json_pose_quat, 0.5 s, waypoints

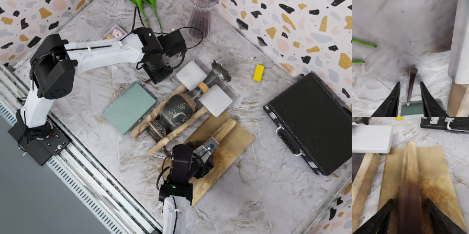R 334 -147 26, 70 -2 -71, -3 -100 0, 68. L 425 158 15, 8 -1 -100, -17 -98 0, 41. Camera 247 -101 872, 12 12 -99, 69 -72 0
{"right": {"position": [0.334, -0.147, 0.026], "rotation": [0.005, 0.925, -0.014, 0.381], "gripper": 0.068}, "left": {"position": [0.425, 0.158, 0.015], "rotation": [0.003, 0.995, -0.087, 0.039], "gripper": 0.041}}

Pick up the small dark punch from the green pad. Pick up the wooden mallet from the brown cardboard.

{"right": {"position": [0.334, -0.148, 0.026], "rotation": [0.006, 0.924, -0.015, 0.381], "gripper": 0.000}, "left": {"position": [0.425, 0.157, 0.013], "rotation": [0.007, 0.995, -0.089, 0.042], "gripper": 0.000}}
